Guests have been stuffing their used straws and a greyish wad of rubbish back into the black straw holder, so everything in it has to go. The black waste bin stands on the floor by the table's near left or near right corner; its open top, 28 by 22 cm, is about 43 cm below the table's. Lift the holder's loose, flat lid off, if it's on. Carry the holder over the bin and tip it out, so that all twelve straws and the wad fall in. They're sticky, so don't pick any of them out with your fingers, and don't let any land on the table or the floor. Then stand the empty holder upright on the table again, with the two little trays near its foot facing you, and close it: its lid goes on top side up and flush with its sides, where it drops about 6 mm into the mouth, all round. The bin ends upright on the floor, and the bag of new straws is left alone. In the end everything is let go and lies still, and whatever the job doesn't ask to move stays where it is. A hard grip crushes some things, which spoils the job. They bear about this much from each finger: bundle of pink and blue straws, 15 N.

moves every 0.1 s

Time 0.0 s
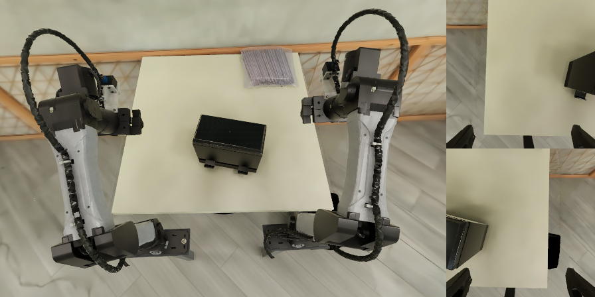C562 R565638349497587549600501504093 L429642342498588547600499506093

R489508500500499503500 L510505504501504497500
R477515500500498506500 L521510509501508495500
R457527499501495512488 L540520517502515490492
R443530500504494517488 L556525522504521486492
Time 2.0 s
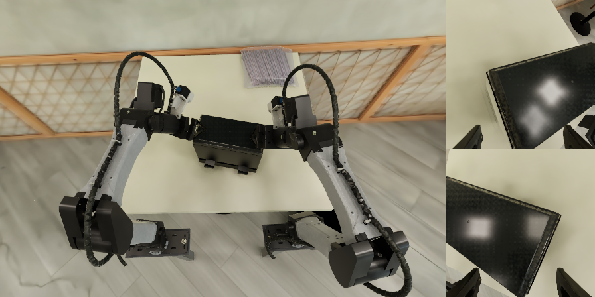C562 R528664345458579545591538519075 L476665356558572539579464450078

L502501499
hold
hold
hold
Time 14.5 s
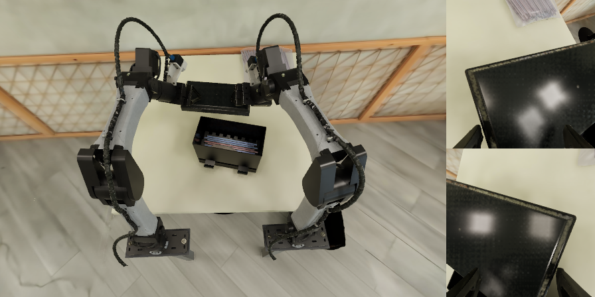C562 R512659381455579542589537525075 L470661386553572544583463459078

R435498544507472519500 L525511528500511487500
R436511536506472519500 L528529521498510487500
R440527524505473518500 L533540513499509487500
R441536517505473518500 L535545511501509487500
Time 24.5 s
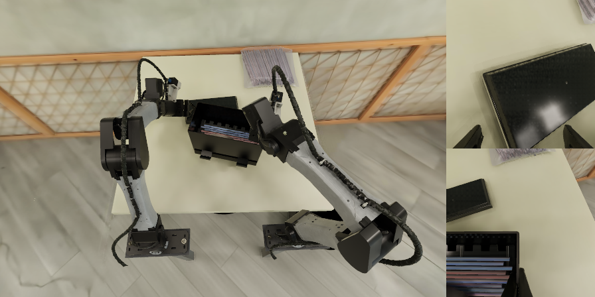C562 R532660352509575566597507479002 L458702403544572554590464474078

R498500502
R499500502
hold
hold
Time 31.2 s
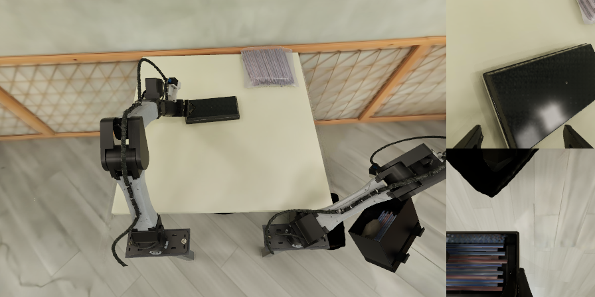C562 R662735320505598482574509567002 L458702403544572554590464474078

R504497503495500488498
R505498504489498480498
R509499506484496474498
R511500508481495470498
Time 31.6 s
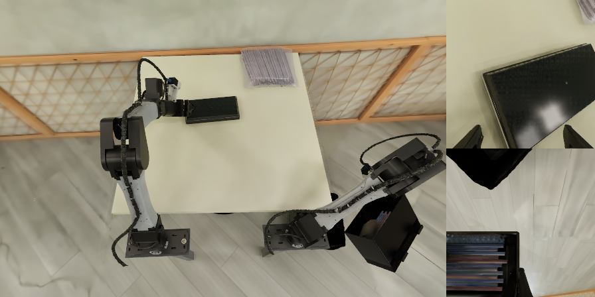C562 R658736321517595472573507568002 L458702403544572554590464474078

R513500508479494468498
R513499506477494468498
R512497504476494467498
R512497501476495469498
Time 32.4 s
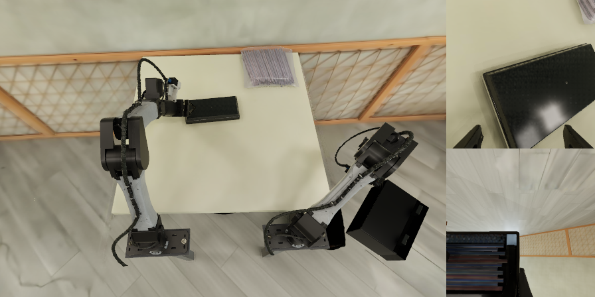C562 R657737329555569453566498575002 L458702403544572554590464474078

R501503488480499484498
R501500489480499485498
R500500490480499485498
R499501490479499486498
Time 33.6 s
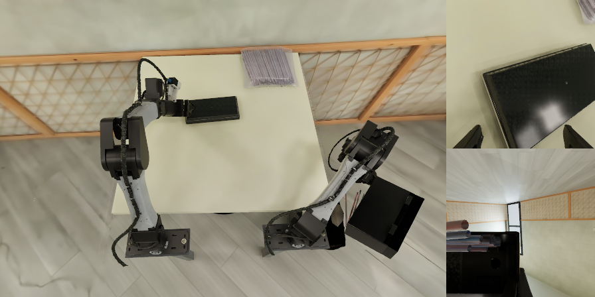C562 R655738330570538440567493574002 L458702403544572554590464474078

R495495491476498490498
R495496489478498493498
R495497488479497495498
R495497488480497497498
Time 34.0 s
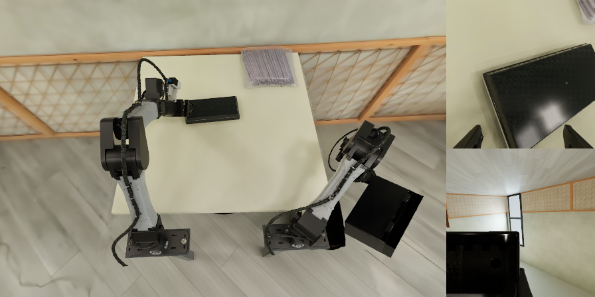C562 R655737331572531438567492574002 L458702403544572554590464474078

R495499489481497498498
R495500489481497499498
R496499491483497499498
R498495495487497498498
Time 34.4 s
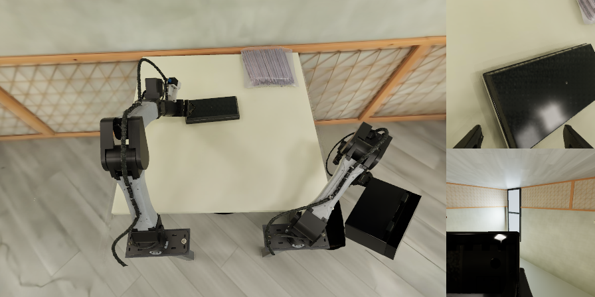C562 R654740328572526436566500575002 L458702403544572554590464474078

R501490498491498497498
R503490498498499501498
R505494496504500506498
R509497494515501514498
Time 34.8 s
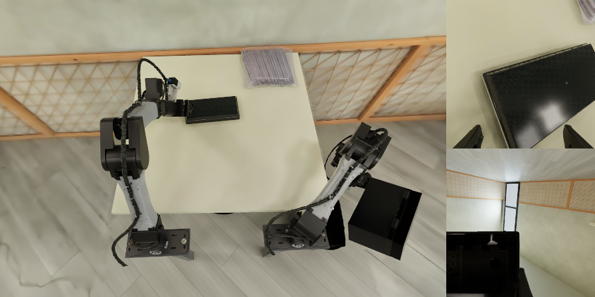C562 R653739327573522436564508576002 L458702403544572554590464474078

R515495498526502519498
R523493503537504523498
R526495507542505526498
R523498508543506529498
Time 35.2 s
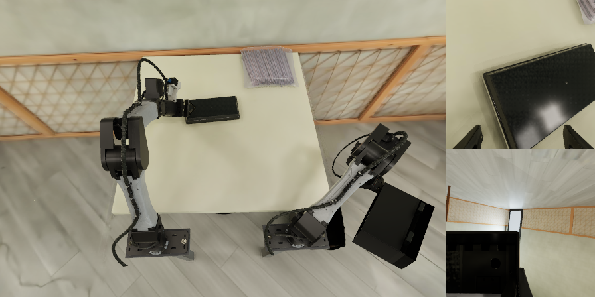C562 R658736321561551439567508574002 L458702403544572554590464474078

R518499508544506531498
R514497509544507531498
R512492512544508530498
R509489516541508525498
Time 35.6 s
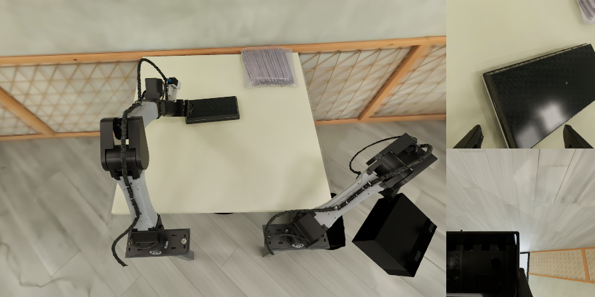C562 R663737315534581453572510569002 L458702403544572554590464474078

R506487520539507521498
R502487523533506515498
R502486524529505511498
R503486527524505505498
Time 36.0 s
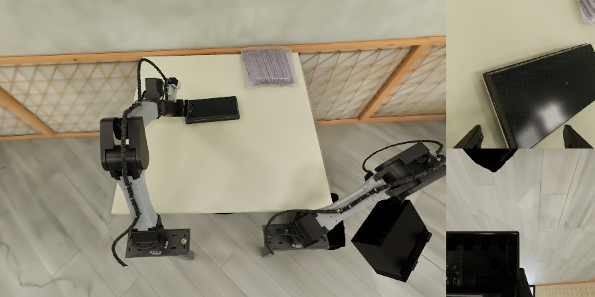C562 R662738313516593466573512567002 L458702403544572554590464474078

R506486527521505501498
R508486526519505499498
R510486525518505497498
R511485525518506496498
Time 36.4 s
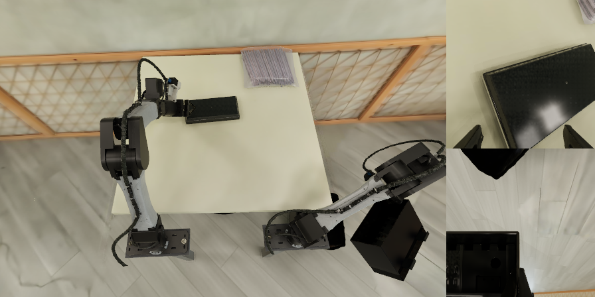C562 R661738314513594468572513568002 L458702403544572554590464474078

R512485525517506496498
R512485524517506496498
R511486521515505496498
R506491516511503497498
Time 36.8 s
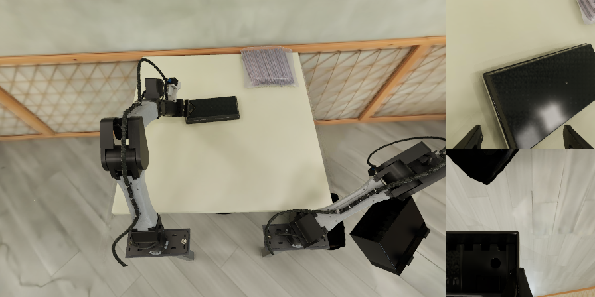C562 R664734318515596477575504566002 L458702403544572554590464474078

R502499511508502500498
R499505507505500501498
R497507504503500502498
R498506502
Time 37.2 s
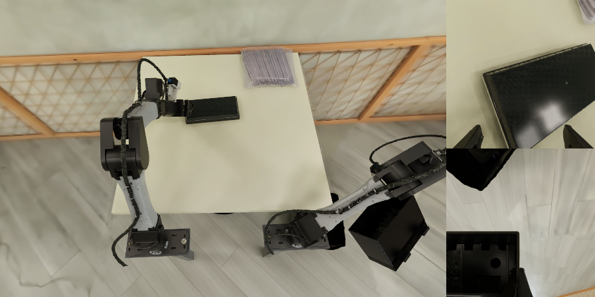C562 R664733321516597482576500565002 L458702403544572554590464474078

R498506500
R498505499
R498505498
R498505498
R496500502503504504498
R495495507506508506498
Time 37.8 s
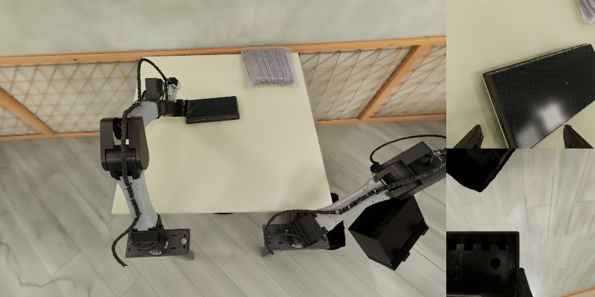C562 R665732321515598484577499564002 L458702403544572554590464474078

R496478515514517508498
R497463522521524510498
R497447525527529512498
R497434525530532513498
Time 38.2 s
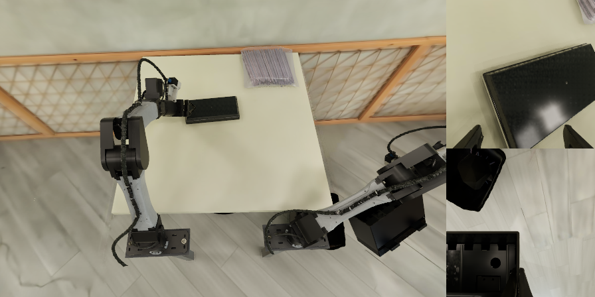C562 R669722326509600500589492545002 L458702403544572554590464474078

R494419525533532512498
R492406527535531511498
R485395530536528509498
R482389533536526508498
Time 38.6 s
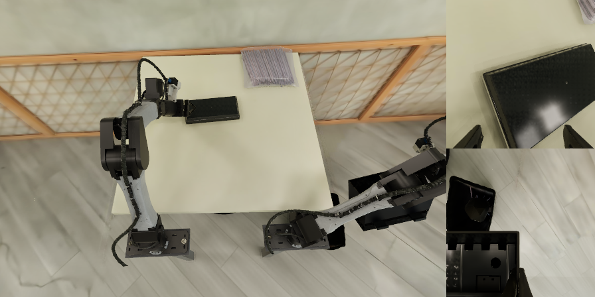C562 R671699329509597523598488514002 L458702403544572554590464474078

R472391539535522507498
R464395543535519508498
R452404548533514508498
R443408552531511508498
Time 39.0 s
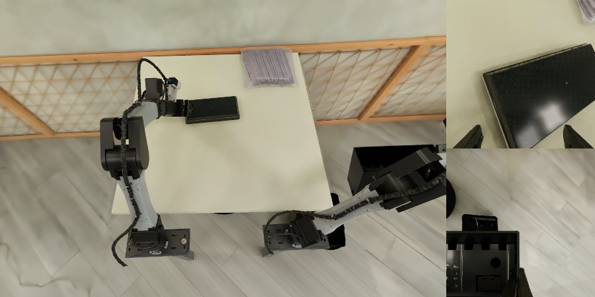C562 R665671334516590540599486492002 L458702403544572554590464474078

R431418560529506508498
R422428563528504510498
R416443561525501512498
R415452558523500512498
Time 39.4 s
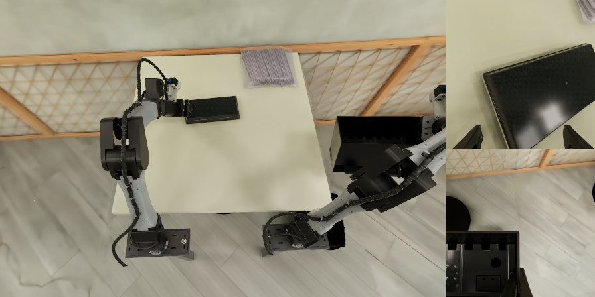C562 R643654347516585550598489486002 L458702403544572554590464474078

R412461554521499511498
R412466551520498510498
R412472546519498509498
R413476542518498508498
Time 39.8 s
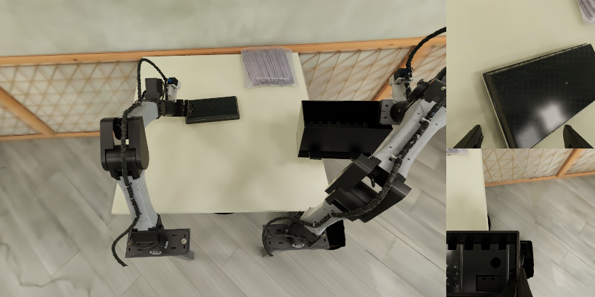C562 R614650357509584553599495490002 L458702403544572554590464474078

R413483537518498508498
R413487535517498508498
R412491530518497509498
R412492528518497510498
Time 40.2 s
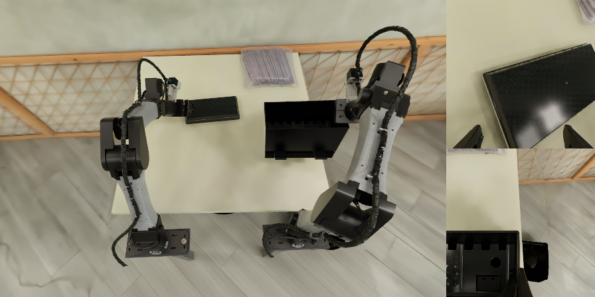C562 R585654360505584554600496496002 L458702403544572554590464474078

R412494524519497511498
R411494523520497513498
R410493520521496515498
R409491519522496517498
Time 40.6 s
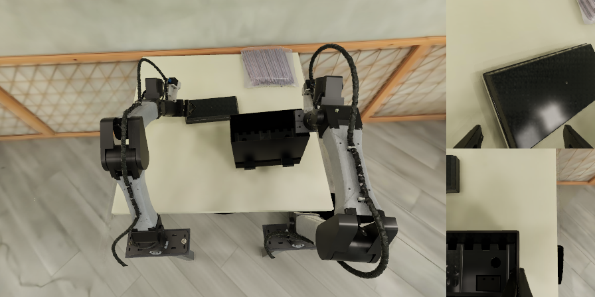C562 R562660358501584554600497504002 L458702403544572554590464474078

R414486518522496520498
R418481519522497522498
R426479520521498524498
R429479521521498525498
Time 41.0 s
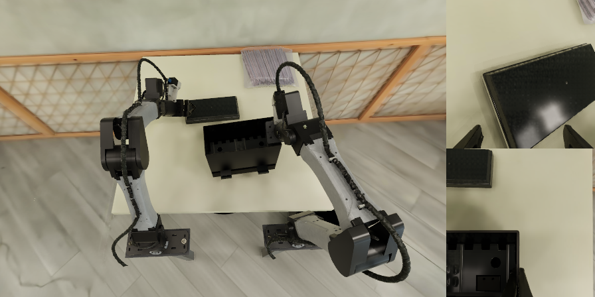C562 R539667354493582557599500512002 L458702403544572554590464474078

R443486523519499524498
R455492524518500523498
R466492525518500522498
R470489526518500521498
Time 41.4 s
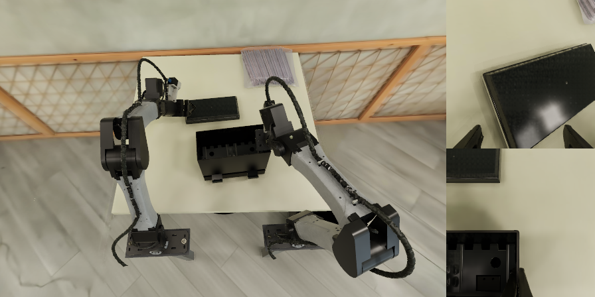C562 R533676353492581558599502511002 L458702403544572554590464474078

R469482527518498521498
R468478527518497521498
R474488519514497514498
R479498512509496509498
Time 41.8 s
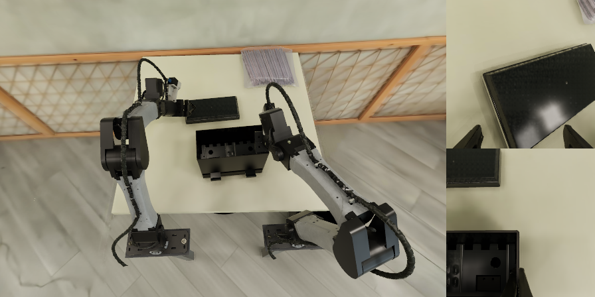C562 R533679355491578562599504509002 L458702403544572554590464474078

R487519496499496503498
R494540481489495497498
R495539481488496497498
R495538482488496498498
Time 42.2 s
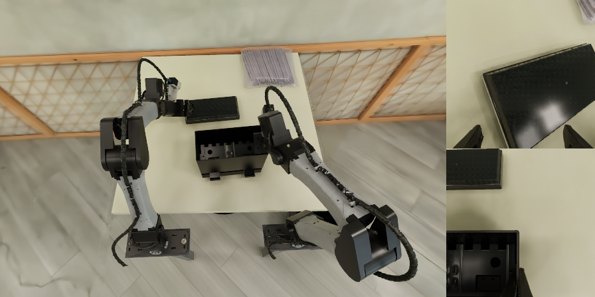C562 R532679355491576564599504510002 L458702403544572554590464474078

R495537483487496498498
R496538483487496498498
R495537483487496498498
R495537483487496498498
R496538483487496498498
R496537483487495498498
R489519494495495503498
R482500506503495507498
R482501506502495507532
R482502505502495507532
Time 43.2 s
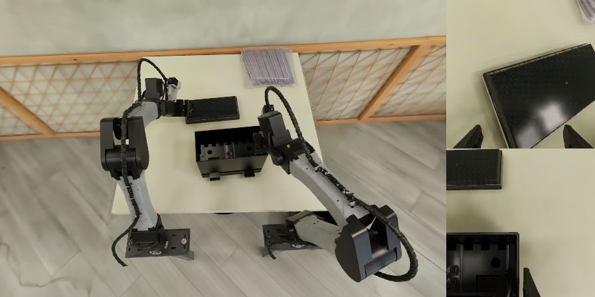C562 R532679355491576564599504510022 L458702403544572554590464474078

R483502505502496507521
R483502505502496507500
R483502505502495507500
R483502505502495507500
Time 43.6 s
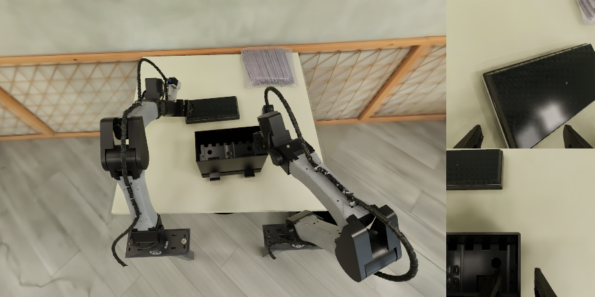C562 R531680355490576564599505510033 L458702403544572554590464474078

R485489503501496506500
R489475501501497505500
R486462517500496506505
R482454532499494507505
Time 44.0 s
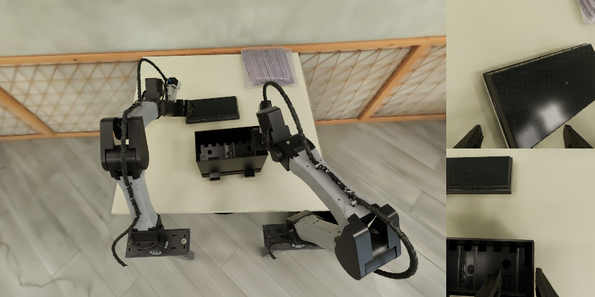C562 R528673357485575564599508514036 L458702403544572554590464474078

R477475550494490508515
R475499558490486507513
R476524558487483507520
R475533555487482508514
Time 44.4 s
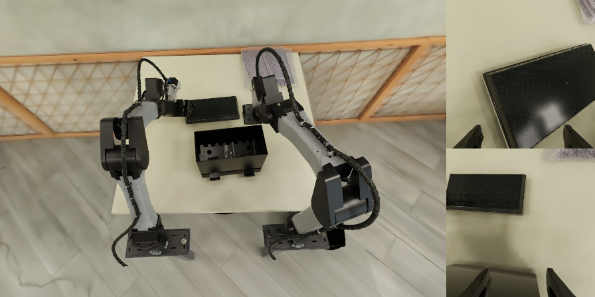C562 R521675377476581554597515521059 L458702403544572554590464474078

R475534554490481509519
R474532555493481511512
R475532554495481512506
R477534552496481512500
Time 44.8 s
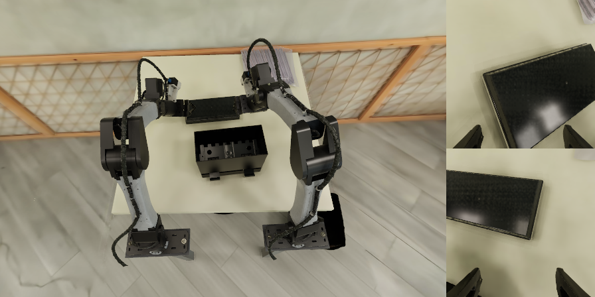C562 R515690395462584540591525532074 L458702403544572554590464474078

R480530544498483512500
R483527536499485511500
R487518523499488510500
R489511517500490509500
